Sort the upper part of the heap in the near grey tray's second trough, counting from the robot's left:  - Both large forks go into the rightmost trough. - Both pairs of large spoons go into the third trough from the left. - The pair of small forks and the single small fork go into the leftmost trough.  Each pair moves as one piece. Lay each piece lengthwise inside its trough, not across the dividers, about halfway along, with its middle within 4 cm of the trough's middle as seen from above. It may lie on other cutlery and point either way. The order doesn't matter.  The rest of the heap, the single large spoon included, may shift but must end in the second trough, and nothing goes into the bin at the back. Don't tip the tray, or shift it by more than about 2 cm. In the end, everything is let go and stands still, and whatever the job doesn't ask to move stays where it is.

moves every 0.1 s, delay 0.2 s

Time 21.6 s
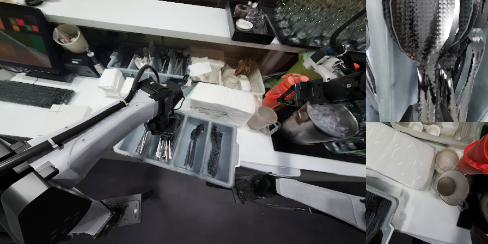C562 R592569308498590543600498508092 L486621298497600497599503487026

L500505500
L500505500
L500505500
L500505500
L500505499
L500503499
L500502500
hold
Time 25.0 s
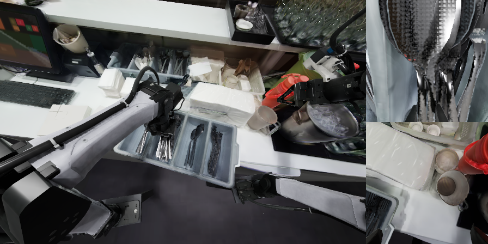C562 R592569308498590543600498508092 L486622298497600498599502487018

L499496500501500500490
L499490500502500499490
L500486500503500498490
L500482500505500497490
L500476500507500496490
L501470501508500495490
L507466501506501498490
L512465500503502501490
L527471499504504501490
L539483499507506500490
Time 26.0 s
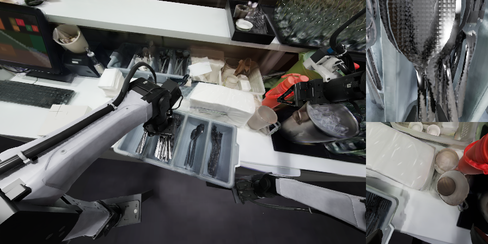C562 R592569308498590543600498508092 L486616296499600500599501486018

L537495495505505501490
L536497494505505501490
L538496497507504500490
L540494497508504499490
L541501498509504498490
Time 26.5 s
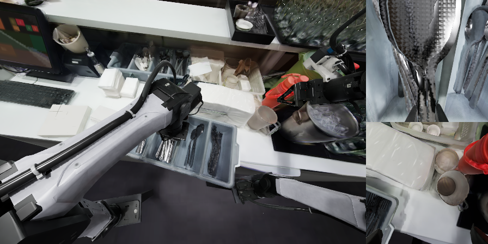C562 R592569308498590543600498508092 L498613292499600502597502477018

L540507498510504498490
L535510499509503499490
L519521499507501501490
L507528502506499501490
L499529503505498502490
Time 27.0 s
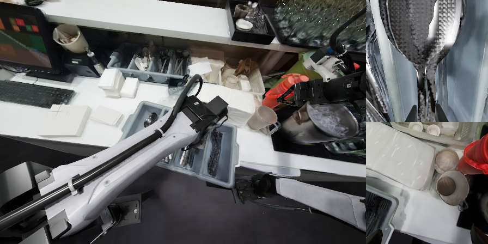C562 R592569308498590543600498508092 L516615288504599512595500467018

L498516503505499502490
L499509504504499502490
L500507505503499501490
L500507506
L499508505
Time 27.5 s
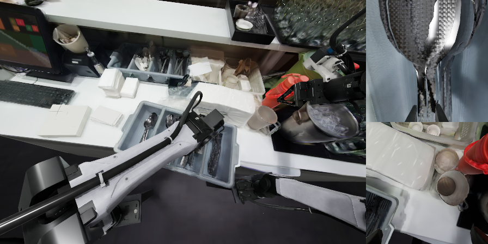C562 R592569308498590543600498508092 L517626288503599515595502468018

L499507506501499501490
L499507506
L500508506500500502490
L500510505
L500509505
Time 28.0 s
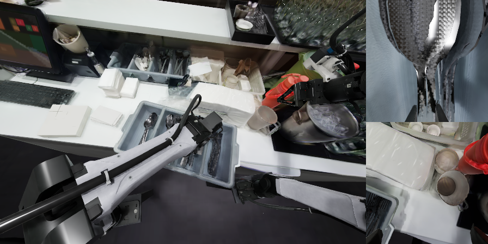C562 R592569308498590543600498508092 L516629288503599515595502468018

L500506505500500501514
L500506505500500501512
L500505504499500501510
L499504504
L499504504
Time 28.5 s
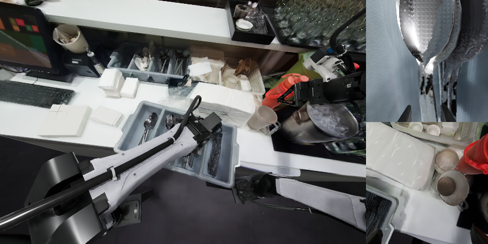C562 R592569308498590543600498508092 L517631288503599515595502468029

L500503504
L500503503
L500503503
L500503503
L500503503
L500503503
L500502503
L501499503
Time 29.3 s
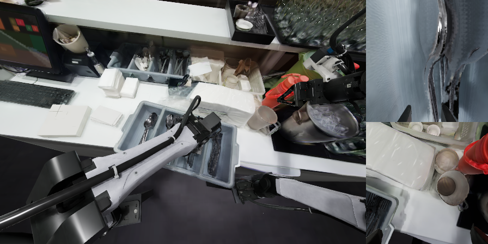C562 R592569308498590543600498508092 L516632289502599514595502469029

L502497503
L502497503
L502497502
L502497503
L502497503
L502497503
L502497503
L502496503
L502496503
L502496502
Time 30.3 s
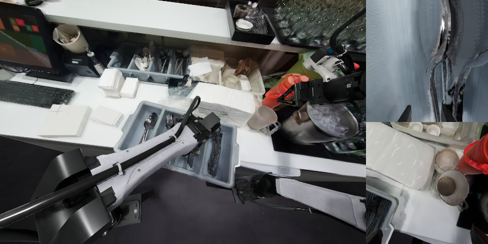C562 R592569308498590543600498508092 L516633289502599513595503468029

L502497501
L502497501
L501498501
L501498501
L501498501
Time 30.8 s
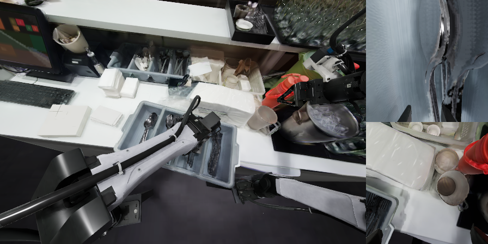C562 R592569308498590543600498508092 L516632289502599513595502468029

L501498501
L501498501
L501498501
L501489500500500501500
L501480500499499501500
L501464501497498501500
L500453501496497500500
L489454505495491499500
L478459507494486498500
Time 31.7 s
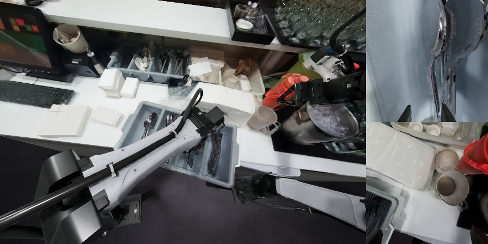C562 R592569308498590543600498508092 L515624289498599510595505468029

L467476509494482499495
L466486510495481498495
L472492505496484498500
L475492504497486498500
L478492503498488498500
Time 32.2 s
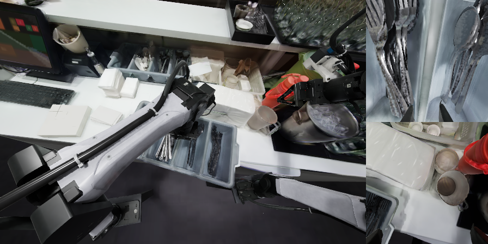C562 R592569308498590543600498508092 L505613293496600502598505483025

L479493503499490498500
L481493502499491498500
L486493498499493498500
L490496497499495498500
L493499497499496498500
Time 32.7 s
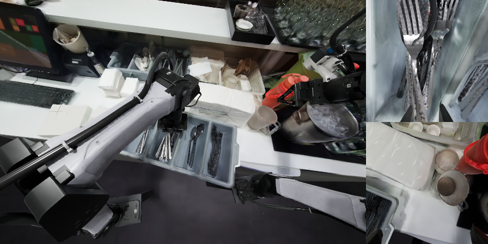C562 R592569308498590543600498508092 L496613298496600498600504498025

L493501497499497499500
L493502498499497499500
L494504498499497499500
L495505499
L497504498
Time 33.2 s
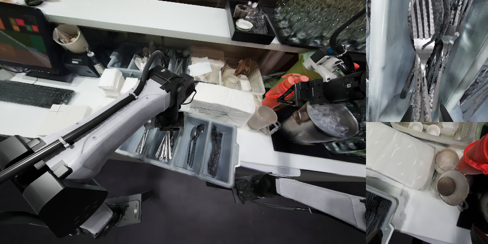C562 R592569308498590543600498508092 L493613300497600497600503502025

L498503497
L498503496
L498503496
L499500497
L499499497
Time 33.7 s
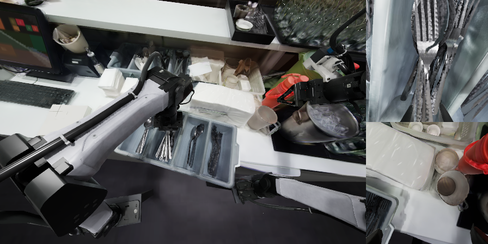C562 R592569308498590543600498508092 L492614300497600496600503503025

L499499497
L499499497
L499499497
L499499497
L500498498
L500496499
L500496499
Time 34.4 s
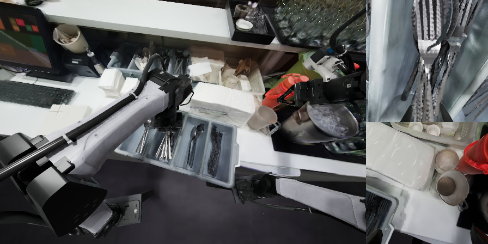C562 R592569308498590543600498508092 L492615299496600495600504503025

L500496499
L500496499
L500496499
L500496499
L500496499
L500496499
L500495499
L500496500
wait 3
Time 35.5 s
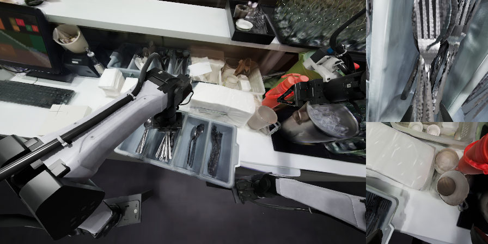C562 R592569308498590543600498508092 L492614299497600496600503503025

L501506501500498500500
L501511502500497500500
L500512501500496501500
L500512500499497501500
L500512500
L500512500
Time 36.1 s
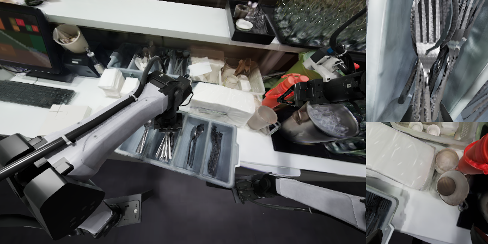C562 R592569308498590543600498508092 L493617300498600497600502505025

L499512500
L499512500
L499513499
L499511499
L499508499
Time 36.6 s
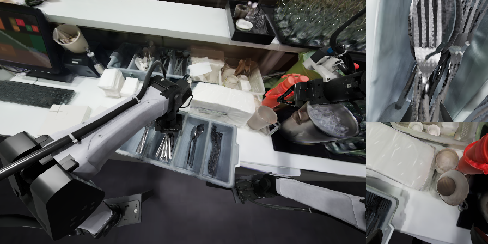C562 R592569308498590543600498508092 L493620300498600497600502506025

L499506500
L499505500
L499505500
L499505500
L499505500
L499505500
L499505500
L499505500
L500504500
L500504500
L500504500
L500504500
L500504500
L500504500
L500504500
L500503500
L500503500
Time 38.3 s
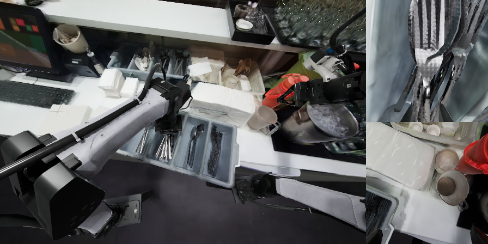C562 R592569308498590543600498508092 L492622300498600497600502507025

hold
hold
hold
L500500500500499500476
L500500500500499500476
L500500500500499500494
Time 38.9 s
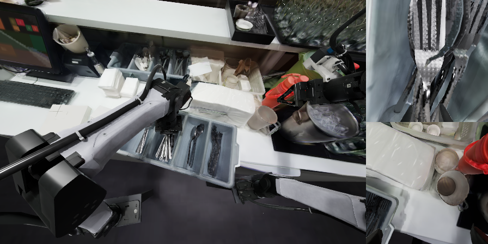C562 R592569308498590543600498508092 L492622300498600496600503507016

L500500500500500500494
L500500500500500500494
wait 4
L500495500502500499494
L500490500503500498494
L500486500504500498494
L500482500505500497494
L500475500507500496494
L500469500509500495494
L506463499508501498494
L511460497506502502494
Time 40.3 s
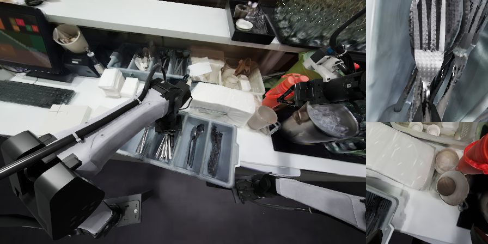C562 R592569308498590543600498508092 L492621300499600498600502507007

L525467496506504502494
L539479496507506499494
L537492492505506500494
L536495490504506500494
L538493491505506499494
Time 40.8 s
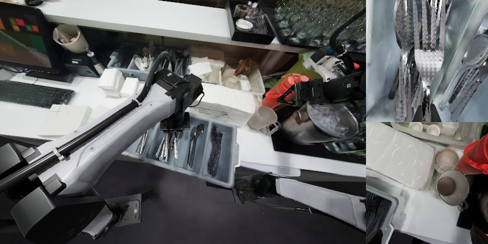C562 R592569308498590543600498508092 L499611299499600504600500504007

L540491491505506498494
L541492490505507498494
L542492490505507498494
L541492490505507498494
L541493490505506498494
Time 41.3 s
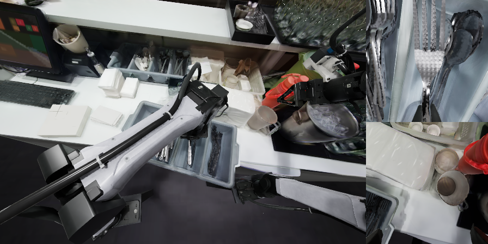C562 R592569308498590543600498508092 L517613294501600506600499493007

L541493489505506499494
L540493489505506499494
L541493489505507498494
L541493489505507498494
L540493489505507498494
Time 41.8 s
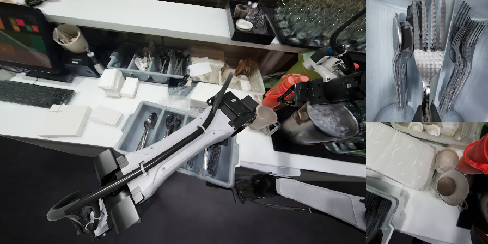C562 R592569308498590543600498508092 L535613289504600509599498484007

L538502489505507499494
L536512490505506499494
L529515491505505500494
L516521494504503502494
L507521498504502502494
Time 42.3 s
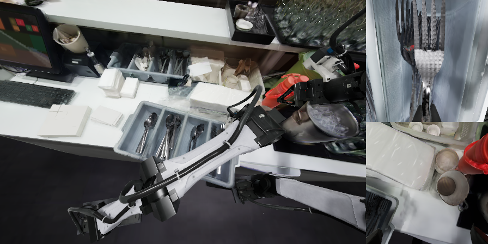C562 R592569308498590543600498508092 L551617285506599512597497475007

L500521500503501503494
L497504499503501502494
L500494501504501499494
L501493502503501498494
L499495502
